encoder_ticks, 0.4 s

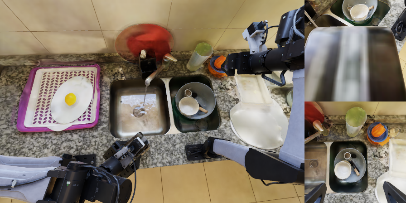R joints -13 76 99 -83 -6 -12, 276 -354 306, 49 0 -87, 0 -100 0, 92. L joints -105 63 48 -44 -34 -42, 30 33 157, 45 -54 -71, -79 -61 -4, 65. Camera 9 -3 707, 35 -9 -93, -9 -99 6
1898,2907,3170,1099,1980,1917,92,856,2767,2595,1542,1659,1571,65

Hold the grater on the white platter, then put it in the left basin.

1898,2907,3170,1099,1980,1917,92,860,2762,2593,1555,1681,1572,24
